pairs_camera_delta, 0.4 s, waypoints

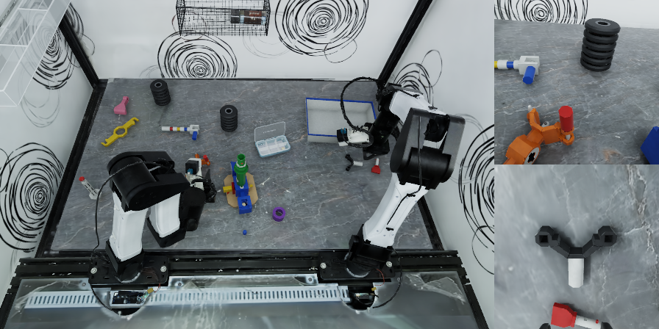R 384 -36 964, -2 53 84, 14 -83 53, 33. L -136 26 919, 11 -70 71, 99 6 -10, 31. Camera 860, 3 -53 -85

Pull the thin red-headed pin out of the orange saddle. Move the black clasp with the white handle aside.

R: position x=-2 y=+31 z=+53 rotation rx=+0.2 ry=+0.1 rz=+0.3 grip=-1 | L: position x=+2 y=-40 z=+44 rotation rx=-0.6 ry=-3.4 rz=-7.2 grip=-1
